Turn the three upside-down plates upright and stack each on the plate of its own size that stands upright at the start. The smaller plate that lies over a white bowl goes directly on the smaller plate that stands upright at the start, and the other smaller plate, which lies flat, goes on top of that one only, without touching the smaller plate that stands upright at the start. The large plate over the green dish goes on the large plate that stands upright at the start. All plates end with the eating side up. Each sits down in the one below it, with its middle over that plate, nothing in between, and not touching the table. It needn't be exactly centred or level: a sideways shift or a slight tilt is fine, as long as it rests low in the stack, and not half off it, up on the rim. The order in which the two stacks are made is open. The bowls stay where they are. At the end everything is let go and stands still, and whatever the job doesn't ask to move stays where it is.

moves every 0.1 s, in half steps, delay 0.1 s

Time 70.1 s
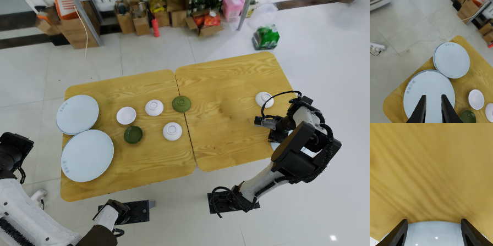C567 R604699318498600501536500593070 L375630289454572552552474581020

R509512486494500498500
R509512486494500498500
R509512486494500498500
R509512486494500498500
R509512486494500498500
R509512486494500498500
R509494486498512494524
R509476486502526492524
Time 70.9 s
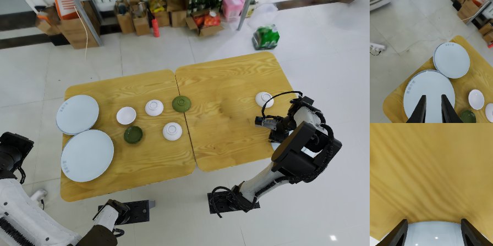C567 R604699318498600501536500593076 L375630289454572552552474581020

R507466486508540490513
R502456490514550491500
R505448486521556489500
R509444488525558487500
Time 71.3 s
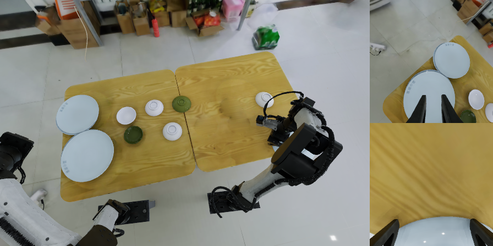C567 R605698316501600502550498586094 L375630289454572552552474581020

R510444493529558487500
R510446495531558489500
R512450493532558492500
R512452491532558492500
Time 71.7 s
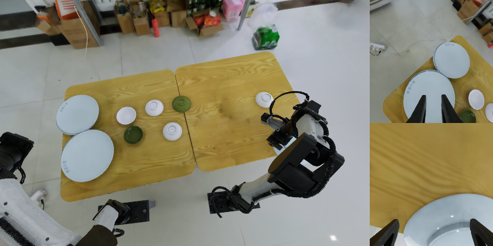C567 R606693313507599509571489570094 L375630289454572552552474581020

R512452493534556494500
R512452495538556496500
R512452495540554498500
R510454493542554500500
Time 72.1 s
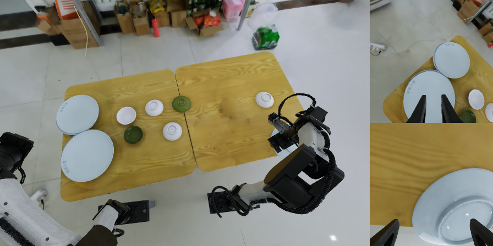C567 R607690308512598516586481547094 L375630289454572552552474581020

R510454495544552502500
R510456495546552502500
R510456495546550504500
R510458495546548504500
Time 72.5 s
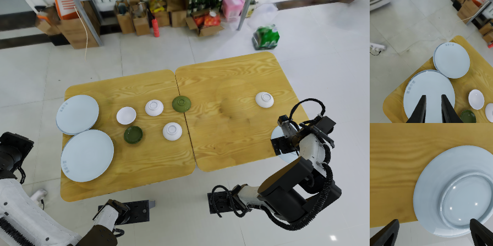C567 R609687303516595525596478520094 L375630289454572552552474581020

R512458495548548504500
R512458495548546506500
R512458495550546506500
R512458497550544506500
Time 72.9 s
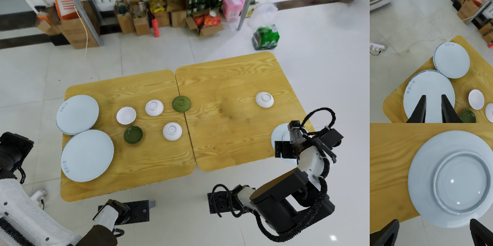C567 R611685298520592534598482492094 L375630289454572552552474581020

R510460495550542508500
R510460495552540509500
R510460495552540511500
R510462496552538511500
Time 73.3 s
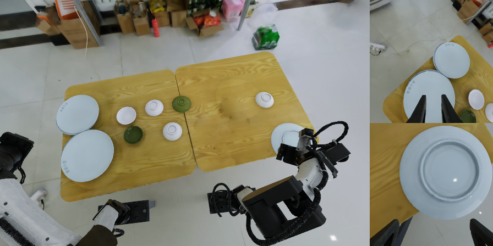C567 R612684293522587543594492467094 L375630289454572552552474581020

R510460498552536511500
R510462498552536511500
R508462498551534513500
R508462498551532513500
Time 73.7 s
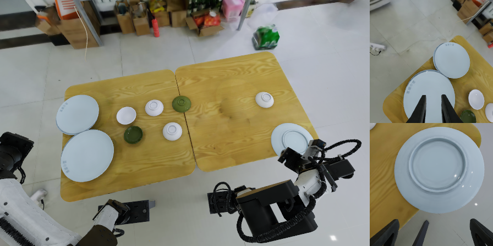C567 R613684289525582552584509447094 L375630289454572552552474581020

R508462498551530513500
R508464498551530513500
R506464500551528515500
R506464502551528515500
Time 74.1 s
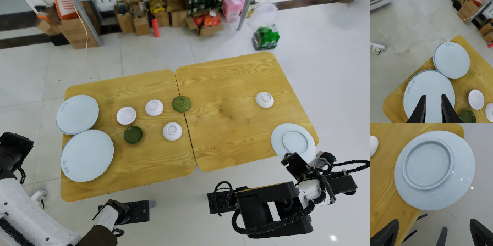C567 R614684284526575561570529434094 L375630289454572552552474581020

R506466502551526515500
R504470504551524517500
R504472504551524519500
R504476504551522521500
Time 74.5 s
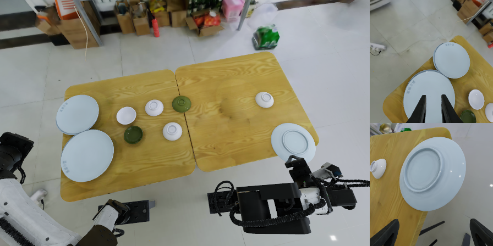C567 R615683281529566569553549431094 L375630289454572552552474581020

R502480506551520525500
R502480506551520525500
R502480510549518524500
R502482510549516524500
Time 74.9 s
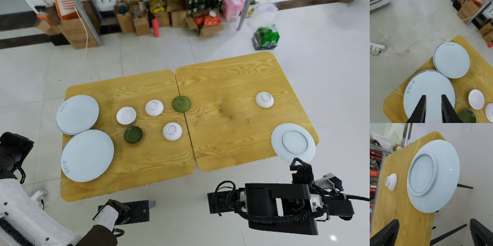C567 R616684279530557577532570436094 L375630289454572552552474581020

R501482512549516526500
R501484512549516526500
R499484514549514526500
R501484514549514526500
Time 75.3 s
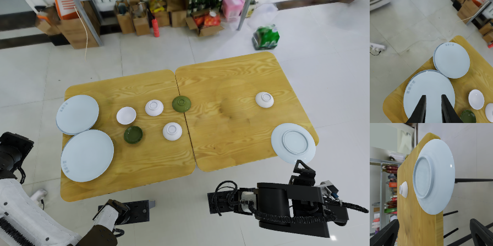C567 R616686279530548583511584448094 L375630289454572552552474581020

R501484512543510522500
R501484512537506516500
R502482510531504512500
R500482510528502507500
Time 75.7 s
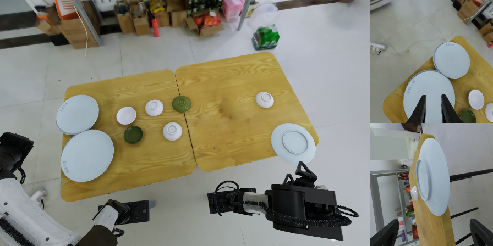C567 R616688279530540587493591460094 L375630289454572552552474581020

R498480510522500501500
R498476510516498497500
R498474510514496493500
R496474508512496493500
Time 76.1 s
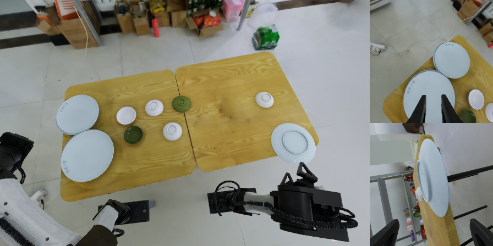C567 R617689280530536588486593467094 L375630289454572552552474581020

R496476508510496491500
R496478508510496493500
R496480508508496492500
R498482504506498492500
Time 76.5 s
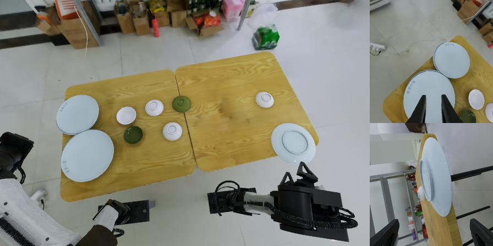C567 R617688280530533590487594470094 L375630289454572552552474581020

R498488504502498494500
R500490502
R502494500
hold
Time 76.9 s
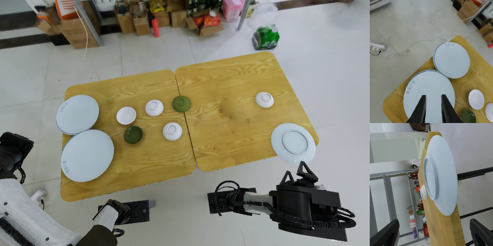C567 R616686281530530591489595472094 L375630289454572552552474581020

hold
hold
R508510508
R513520517496502498500
R519526527
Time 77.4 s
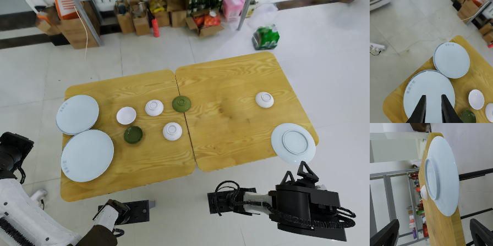C567 R617685281530529591491596472094 L375630289454572552552474581020

R518534533496504502500
R524530533494506504500
R528520531494508502500
R525514521494508500500
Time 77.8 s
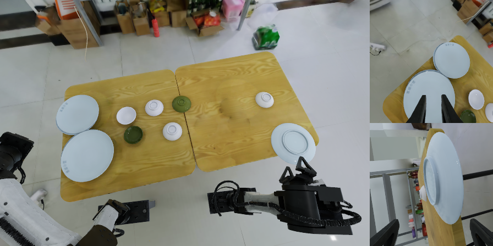C567 R618688286529529591492596472094 L375630289454572552552474581020

R521516519496508502500
R517518517496508504500
R515520521496506504500
R511518515496506504500
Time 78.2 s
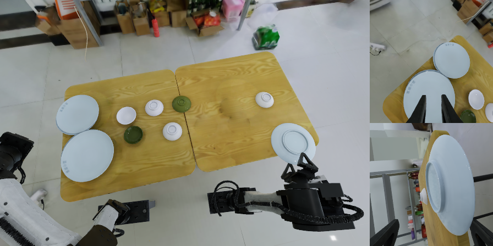C567 R620688290529529591493596472094 L375630289454572552552474581020

R513518513496506504500
R513516513496506502500
R513516517496506502500
R515514519496506502500
